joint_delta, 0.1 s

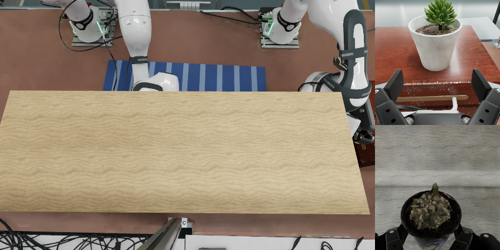R joints 73 66 -52 -84 -44 174 105, 725 -58 116, 87 -1 -50, -1 -100 0, 68. L joints -41 31 39 -108 56 110 -127, 611 689 270, 1 95 -30, 100 -1 -1, 88. Camera 880 27 1034, -32 -1 -95, -1 100 -1

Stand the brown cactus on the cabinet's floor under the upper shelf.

R499543490533507500523460 L500500500500500500500499
